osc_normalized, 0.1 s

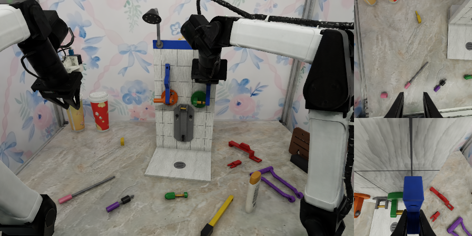R 395 -105 305, 76 -15 -63, -18 -98 1, 14. L 253 289 278, 46 -5 -89, -12 -99 0, 25. Camera -317 18 484, 92 -2 -40, -2 -100 1

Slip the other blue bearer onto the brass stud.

[0.001, 0.005, 0.001, 0.000, 0.000, 0.000, 1.00, 0.000, 0.000, 0.000, 0.000, 0.000, 0.000, 0.46]
